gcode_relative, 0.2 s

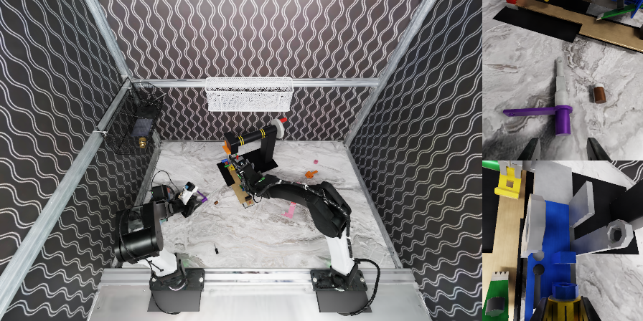R 414 11 87, 70 2 -71, 38 -86 35, 27. L 317 273 51, 55 -61 -57, -70 -71 8, 40. Camera -125 62 900, 63 0 -78, 0 -100 0

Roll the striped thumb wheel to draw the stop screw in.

T1 G91 G1 X-0.4 Y1.1 Z0.7 A-5.9 B-2.7 C0.0 S25.6
T2 G91 G1 X0.0 Y0.0 Z0.0 A0.0 B0.0 C0.0 S39.6
